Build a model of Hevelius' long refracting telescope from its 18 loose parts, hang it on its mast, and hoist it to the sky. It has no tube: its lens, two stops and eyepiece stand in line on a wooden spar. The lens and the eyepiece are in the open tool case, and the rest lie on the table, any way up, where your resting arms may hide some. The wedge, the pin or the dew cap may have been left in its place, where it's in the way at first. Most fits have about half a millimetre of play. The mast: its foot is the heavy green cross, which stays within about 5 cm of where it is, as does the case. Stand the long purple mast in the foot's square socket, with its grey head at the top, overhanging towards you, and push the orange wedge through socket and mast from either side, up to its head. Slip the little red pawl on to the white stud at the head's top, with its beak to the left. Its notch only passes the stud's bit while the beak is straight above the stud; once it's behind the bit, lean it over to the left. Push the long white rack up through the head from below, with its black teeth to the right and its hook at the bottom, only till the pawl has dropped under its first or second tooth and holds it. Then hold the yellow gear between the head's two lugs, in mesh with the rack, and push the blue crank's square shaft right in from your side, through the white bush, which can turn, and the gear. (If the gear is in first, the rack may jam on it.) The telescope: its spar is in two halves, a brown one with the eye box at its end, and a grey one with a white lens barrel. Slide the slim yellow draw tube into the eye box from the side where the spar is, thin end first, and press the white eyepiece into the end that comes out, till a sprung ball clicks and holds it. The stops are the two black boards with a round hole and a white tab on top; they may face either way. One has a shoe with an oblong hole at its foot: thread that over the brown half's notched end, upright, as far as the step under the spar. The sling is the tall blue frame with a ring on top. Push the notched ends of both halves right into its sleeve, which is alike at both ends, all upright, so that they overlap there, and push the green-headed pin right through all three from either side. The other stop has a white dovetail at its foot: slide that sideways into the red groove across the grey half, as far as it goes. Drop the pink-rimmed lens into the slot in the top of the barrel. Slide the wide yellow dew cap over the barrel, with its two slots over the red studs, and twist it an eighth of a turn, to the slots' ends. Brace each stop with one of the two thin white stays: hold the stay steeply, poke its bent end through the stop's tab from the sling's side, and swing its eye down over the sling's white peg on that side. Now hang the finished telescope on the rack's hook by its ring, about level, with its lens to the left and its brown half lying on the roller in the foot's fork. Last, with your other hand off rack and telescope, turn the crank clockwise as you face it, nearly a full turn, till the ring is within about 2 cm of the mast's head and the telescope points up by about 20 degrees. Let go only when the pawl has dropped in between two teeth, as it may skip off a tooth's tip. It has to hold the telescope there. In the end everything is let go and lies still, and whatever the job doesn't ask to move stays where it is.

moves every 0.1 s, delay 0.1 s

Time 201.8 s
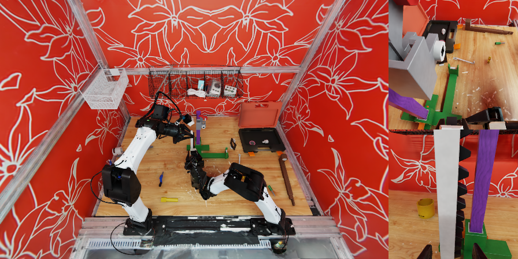C550 R496690374486499599599500514038 L498654372585550515515504401016

L500503498
L500503499
L500503499
L500503500
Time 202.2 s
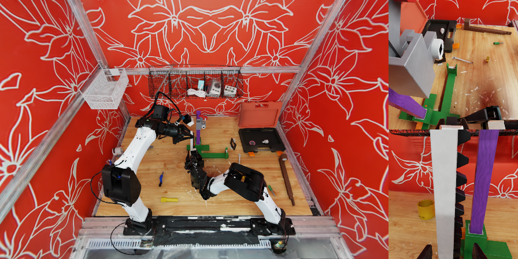C550 R496690374486499599599500514038 L498654371585550515515503401016

L500503500
L500502500
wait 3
R499500501500500501500
R498499501501500502500
R498498502501500503500
R497496503501500504500
R497497503501500503500
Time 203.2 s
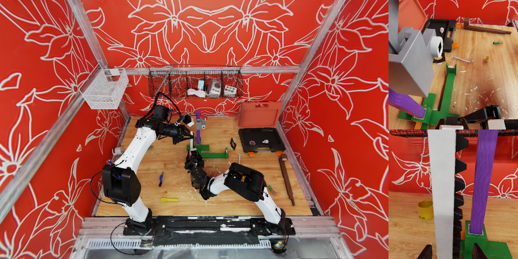C550 R496689374486498599599501514038 L498655371585550514515502401016

R497498503
R496498502
R496498502
R496499502
R496499502
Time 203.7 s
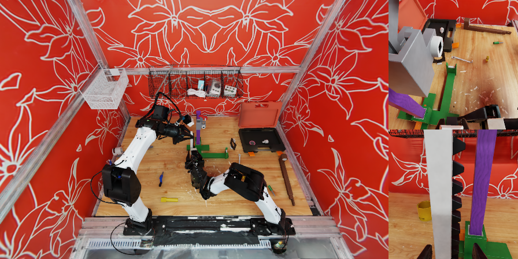C550 R496689374486498599599501514038 L498655371585550514515502401016

R496500501
R498502501
R499505500
R499506500
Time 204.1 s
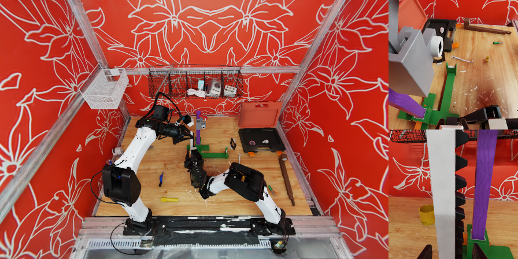C550 R495687374486496599599503514038 L498655371585550514515502401016

R499506500
R499506500
R500505500
R500503500
hold
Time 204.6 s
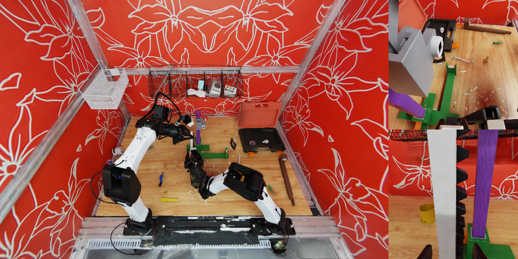C550 R495688374486497599599503514038 L498655371585550514515502401016

hold
R500501500500500500462
R500501500500500500462
R500501500500500500483
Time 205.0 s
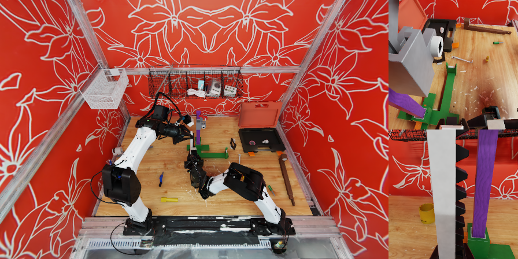C550 R495688374486497599599503514018 L498655371585550514515502401016

R500501500500500500483
R500501500500500500483
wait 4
L500500500500500500514
L500500500500500500512
L500500500500500500510
R500498500
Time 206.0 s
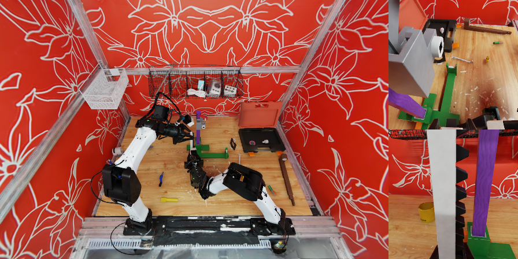C550 R495689374486497599599503514018 L498655371585550515515503401027

R500496500
R500496500
R500496500 L491496498
R500496500 L483491496
R500496500 L477487495
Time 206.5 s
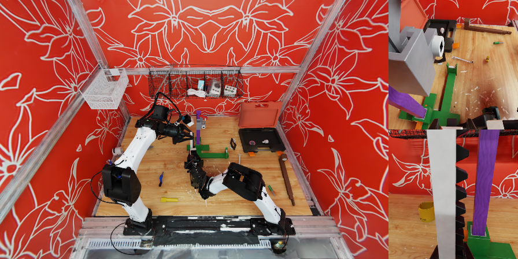C550 R495689374486497599599503514018 L496655372585550515516502401027

R500496500 L479484494
R500496500 L484485492
R500497500 L488489490
R500497500 L493494491
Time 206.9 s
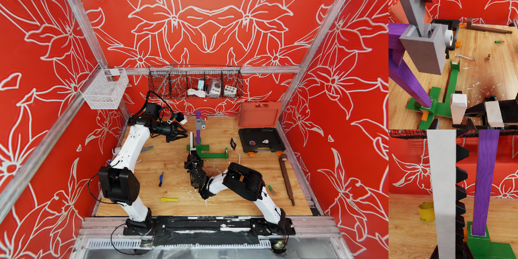C550 R495689374486497599599503514018 L489651371585550516517504401027

R500497500 L494495493
R500497500 L494495494
R500497499 L493493495
R500497499 L492492495
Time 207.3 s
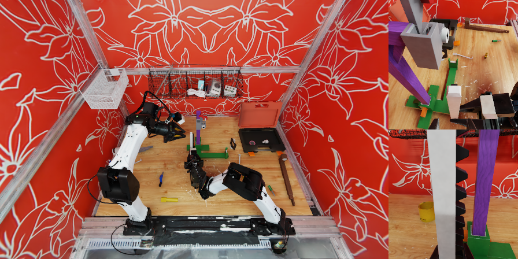C550 R495689374486497599599503514018 L487650370585550516516503401027

R500497500 L493493495
R500497500 L495494495
R500497500 L497496496
R500497500 L499497496
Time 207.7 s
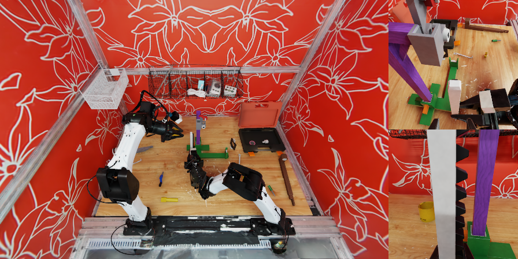C550 R495689374486497599599503514018 L485648370585550516516504401027

R500497500 L500498497
R500498500 L500498497
L500497497
L500497498
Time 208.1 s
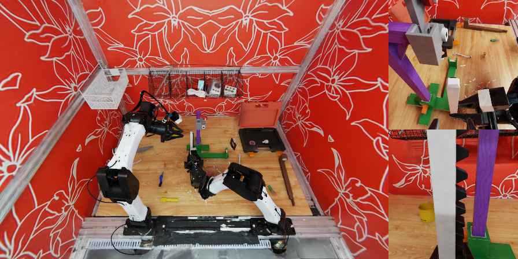C550 R495689374486497599599503514018 L485648369585550515515503401027

L500498499
hold
hold
hold
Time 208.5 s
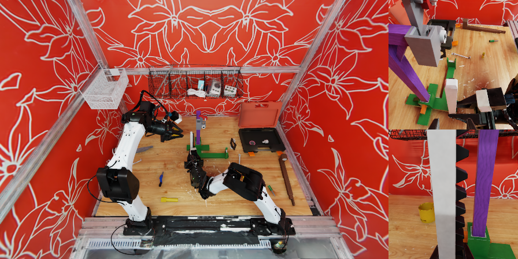C550 R495689374486497599599503514018 L485647369585550514515502401027

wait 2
R503504487500502500490 L504495504507502503500
R505508474499503499490 L507491508513504505500
R519518485499510499490 L511485515523507510500
R531526499499515498490 L512482520530509513500
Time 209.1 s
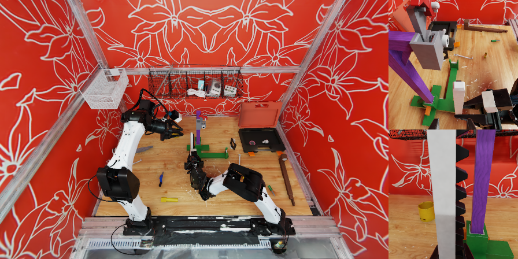C550 R496690370487497599599502513018 L486644371585550517512511401027

R533524523499516499490 L514481525535511516500
R532528539498515497490 L513481528538510518500
R523523540497511496490 L512482529538510519500
R513515534498506496490 L511483529538509519500
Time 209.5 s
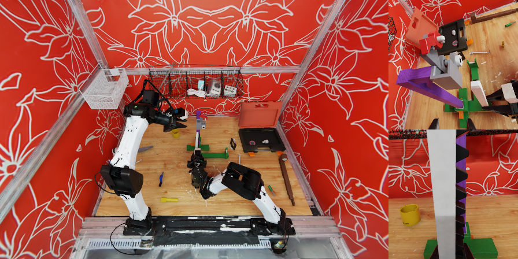C550 R504691380502496600600505498018 L491636378580554525497546411027

R505515517497502495490 L510484528536508518500
R499517507497500495490 L508486525533506517500
R498517503497499496490 L507488523528504515500
R498517502498499496490 L507489521525503513500
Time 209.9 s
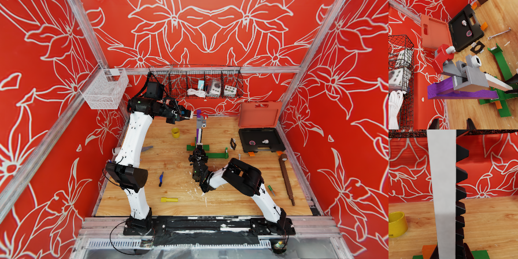C550 R506690384505497600600505496018 L494630384575555535480570432027

R499517502498500496490 L504494516517501509500
R500517502498500496490 L502498512511500506500
R500516501498500496490 L501500509506499504500
R501513501498500497490 L502500508505498503500
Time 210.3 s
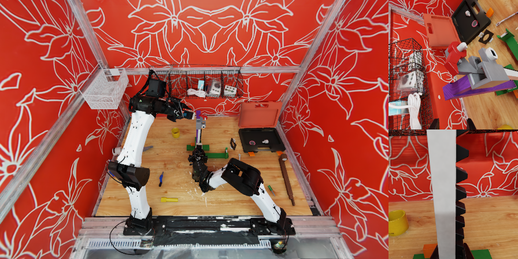C550 R505693384504497600600503496018 L494628387573555539474576441027

R501508501 L502500507504498503500
R501503500 L502500506503498502500
R501502500 L502500505502498502500
R501502500 L501500504
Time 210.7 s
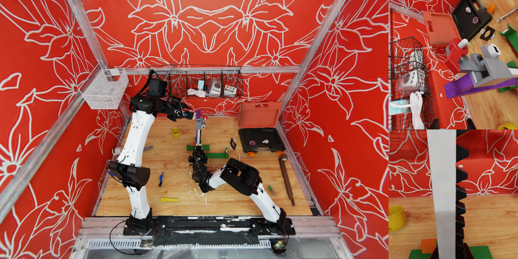C550 R505694384504498600600502496018 L495628388572556541473577442027

R501502500 L501500503
hold
hold
hold
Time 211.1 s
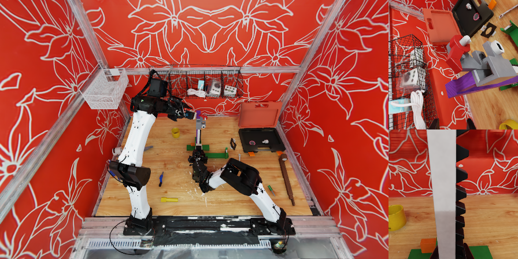C550 R505694384504498600600502496018 L495629389571556543473577443027

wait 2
R501498499
R501494500
R501492500501500499490
R501488500
R501488499
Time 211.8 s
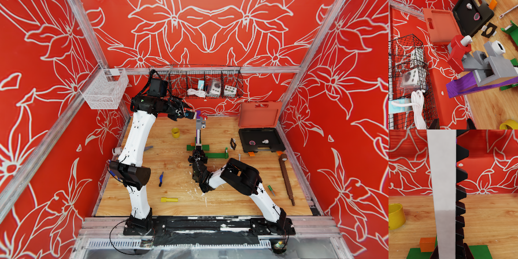C550 R506695385504499600600500496018 L495628389571556543473577443027

R501488499
R500488499
R500488499
R500488499
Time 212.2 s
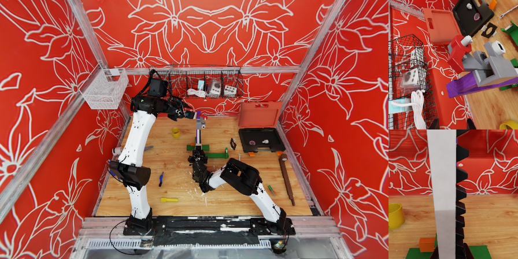C550 R506695385504499600600500496018 L495628389571556543473577443027

R501488499
R501489499
R500490499
R500493500
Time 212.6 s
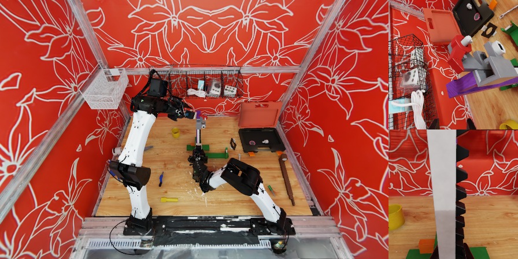C550 R506693384504498600600500496018 L495628389571556543473577443027

R500497500
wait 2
R498498498
R497496497
R497494497
R497492497
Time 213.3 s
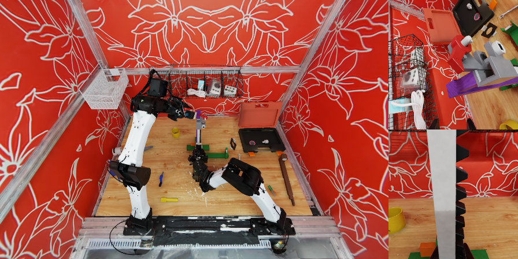C550 R506692384504498600600501496018 L495628389571556543473577443027

R498493498
R498495498
R498498499
R498500499
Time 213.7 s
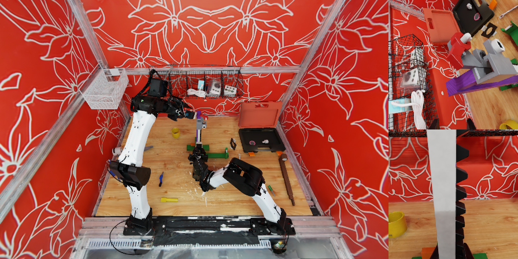C550 R506689384504497600600502496018 L495628389571556543473577443027

R498500499
R498500498
R498500498
R498500499
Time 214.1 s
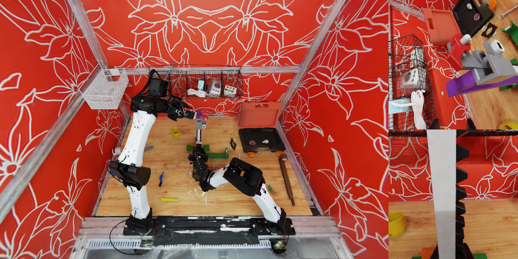C550 R506689384504497600600501496018 L495628389571556543473577443027

hold
hold
hold
hold
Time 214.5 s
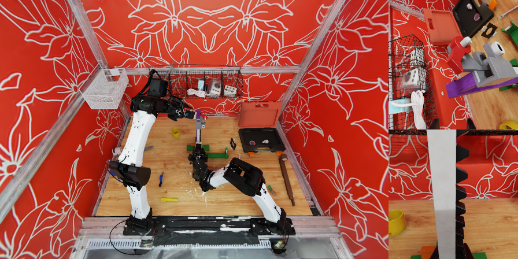C550 R506690384504498600600500496018 L495628389571556543473577443027

hold
hold
hold
hold
hold
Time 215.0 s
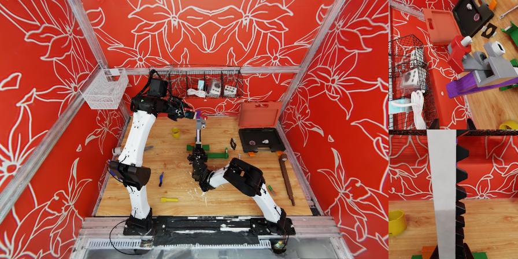C550 R505689384504498600600500496018 L495628389571556543473577443027

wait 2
R500495500
R500489500
R501482500
R501477500
R500476500
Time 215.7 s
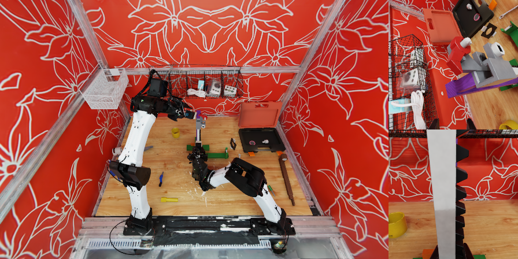C550 R506686384504498600600500496018 L495628389571556543473577443027

R500476500
R500470500
R500464500502500502490
R501457500503500504490
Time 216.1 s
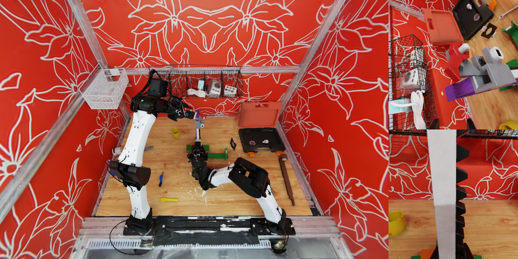C550 R506685384504502600600495496018 L495628389571556543473577443027

R501451501505500506490
R500445502506500507490
R499438502507499508490
R499432502508499509490
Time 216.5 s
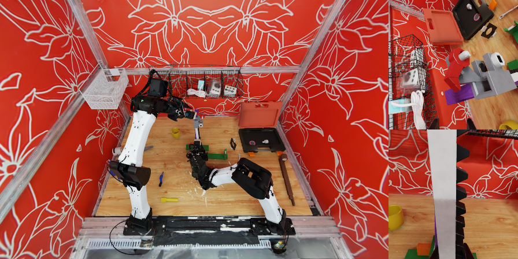C550 R506685383505506600599491496018 L495628389571556543473577443027

R499426502509499510490
R499427503510500511490
R499428503511500512490
R501423502512501513490
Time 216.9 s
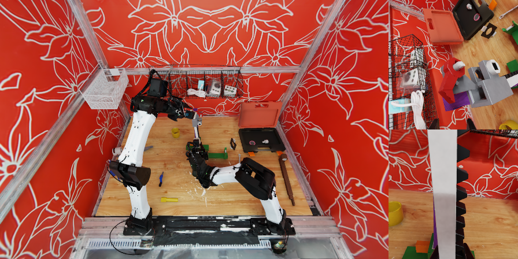C550 R506684383504509600599487497018 L495628389571556543473577443027

R501423502513501514490
R501424502513501514490
R502424502514501515490
R502424501514501515490
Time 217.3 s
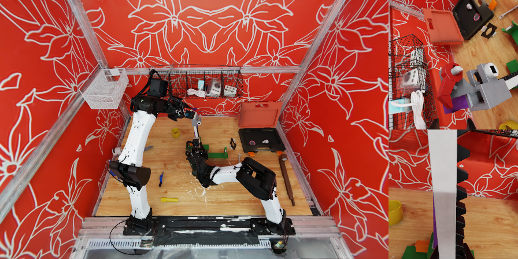C550 R506684383504510599599486498018 L495628389571556543473577443027

R502424501514501515490
R502424501514501515490
R502426501514501515490
R502428501514502516490
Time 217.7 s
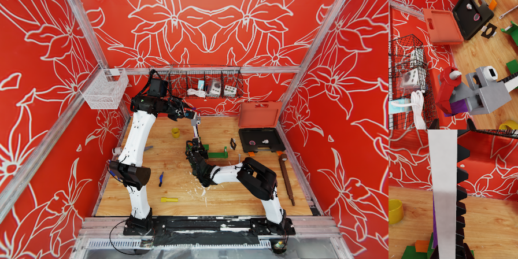C550 R505683383502511599599483500018 L495628389571556543473577443027

R504424500515503518490
R505426500515504521490
R506429500516504523490
R505425501516504524490
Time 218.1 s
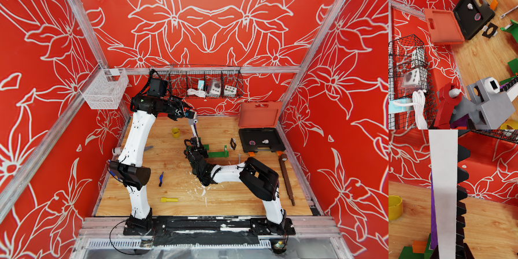C550 R505682383502513599597477501018 L495628389571556543473578443027

R504425501517504524490 L500502499
R504426501517504524490 L500502498
R504426501517504525490 L500503498
R504426501517504525490 L501503498
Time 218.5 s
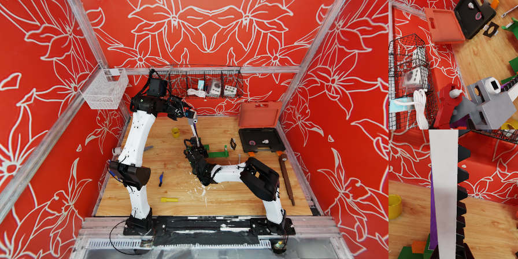C550 R505682383502513599597477501018 L494628389571556544473578444027

R504426501517504525490 L500502498
R504426501517504525490 L500502497
R504428501517504526490 L501503497
R504428501517504526490 L501503497
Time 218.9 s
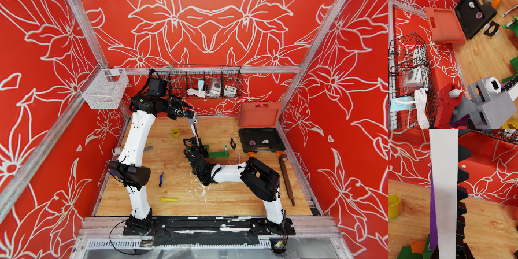C550 R505681383502514599597476501018 L494627390571555544474579444027

R504429501518503526490 L501503497
R503424501518503526490 L501503497
R503424501518503526490 L501503497
R503425501518503526490 L501503497
R503425501518503527490 L501502497
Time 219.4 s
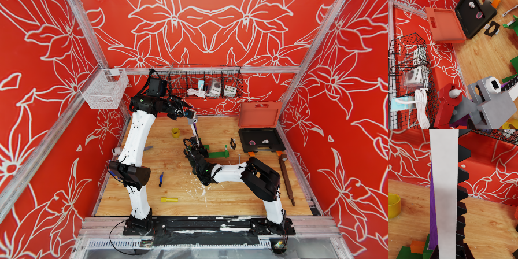C550 R505681383503514599597475501018 L494627390571555544474579444027

R503425501518503527490 L501503497
R503425501518503527490 L501502497
R503425501518503527490 L501503498
R503425501518503527490 L501502498
R502425502518503527490 L501502498
R502425502518503527490 L501502498
R502425502518503527490 L501502498
R502425502518503527490 L501502498
R502425502518503527490 L501502498
R502425502518503527490 L501502498
R502425502518503527490 L501502498
R502425502518503527490 L501502498
R502425502518503527490 L501501498
R502425502518503527490 L501501499
R502425502518503527490 L501501499
R502425502518503527490 L501501499
R502425502518503528490
R501425502518502528490
R501425502518502528490
R501425502518502528490
R500500500500500500490
hold
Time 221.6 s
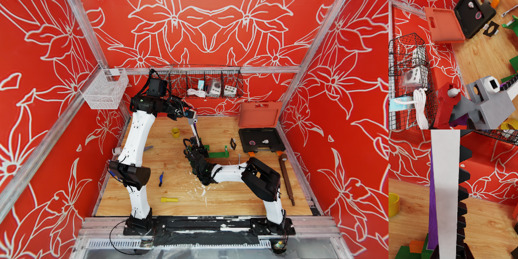C550 R506681383503514599597474501018 L494628389570556544473578443027

R500502501
R499506501
R499506501
R499505501
